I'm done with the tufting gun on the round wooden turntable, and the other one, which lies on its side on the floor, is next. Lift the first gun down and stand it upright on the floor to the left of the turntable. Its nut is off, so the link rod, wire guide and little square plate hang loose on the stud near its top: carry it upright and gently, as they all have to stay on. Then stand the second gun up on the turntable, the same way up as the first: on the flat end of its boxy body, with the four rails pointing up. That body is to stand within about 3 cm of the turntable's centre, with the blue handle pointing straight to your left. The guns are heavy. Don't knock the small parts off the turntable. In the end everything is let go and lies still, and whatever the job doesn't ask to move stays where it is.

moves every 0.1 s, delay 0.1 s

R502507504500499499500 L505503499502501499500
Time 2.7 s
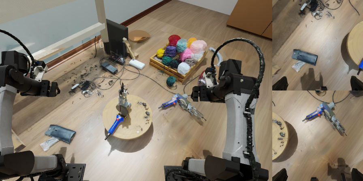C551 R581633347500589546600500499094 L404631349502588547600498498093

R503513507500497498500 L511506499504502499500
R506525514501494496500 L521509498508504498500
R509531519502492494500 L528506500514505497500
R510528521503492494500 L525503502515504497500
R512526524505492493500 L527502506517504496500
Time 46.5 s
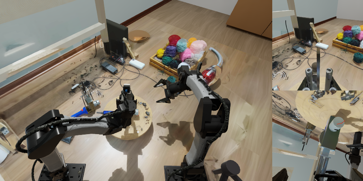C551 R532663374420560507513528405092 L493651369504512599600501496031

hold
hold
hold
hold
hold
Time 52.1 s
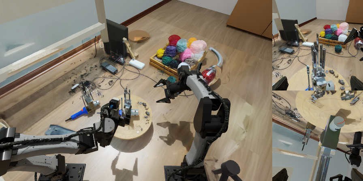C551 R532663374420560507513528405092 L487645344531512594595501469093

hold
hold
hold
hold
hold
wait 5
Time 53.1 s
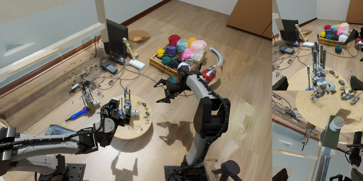C551 R532663374420560507513528405092 L487644344531511595595500469093

done
